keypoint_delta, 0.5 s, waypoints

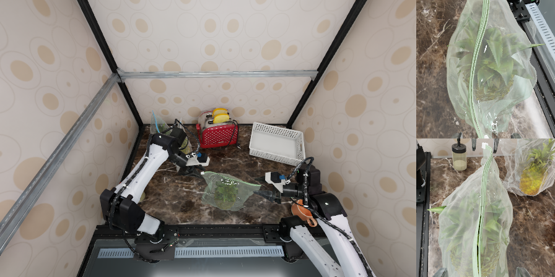R 207 621 263, -89 37 28, 26 -9 96, 50. L -29 625 325, 71 67 -19, -26 0 -97, 34. Camera 886, 0 77 64, 100 0 0

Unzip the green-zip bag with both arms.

R500500499511497541489504461 L500500500508498526494499472
